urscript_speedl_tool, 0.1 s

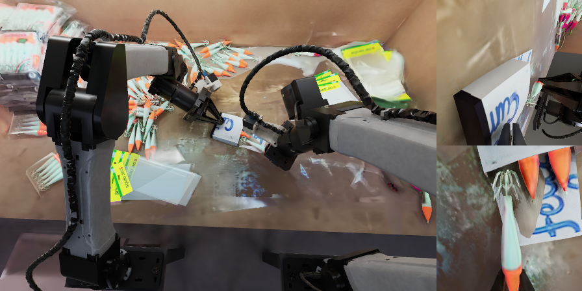R 124 519 217, -24 95 19, 55 -3 83, 13. L -8 512 310, 82 48 -32, 45 -88 -16, 4. Camera 549, -2 91 42, 100 2 0

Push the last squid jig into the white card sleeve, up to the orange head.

speedl(in_tool([0.009, 0.048, 0.007, 0.11, -0.10, -0.30]), a=5) # right
rq_move(228) # right
speedl(in_tool([0.000, 0.000, 0.000, 0.00, 0.00, 0.00]), a=5) # left
rq_move(243) # left
